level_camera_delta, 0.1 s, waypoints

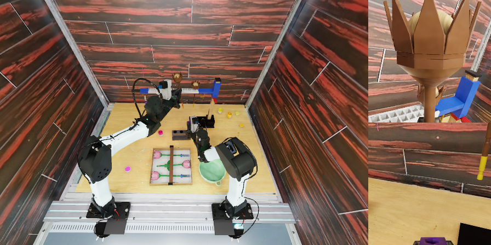R 49 707 563, -35 7 93, 94 1 35, 19. L -13 480 597, 55 -18 82, 78 -25 -57, 7. Camera 859, 2 78 63, 100 -2 0

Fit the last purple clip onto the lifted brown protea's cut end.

R484466496520494506481 L506529507495501503493
